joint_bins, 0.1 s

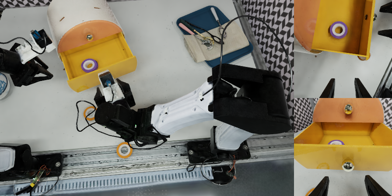R joints 79 93 36 27 54 23, 207 32 136, 89 34 -30, 37 -93 2, 62. L joints -8 68 64 -66 24 50, 238 204 200, 25 -44 -86, -88 -48 -1, 31. Camera -109 -67 713, 42 -3 -91, -9 -100 -1

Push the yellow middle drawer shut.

120 134 133 134 122 122 175 124 121 120 129 127 126 87
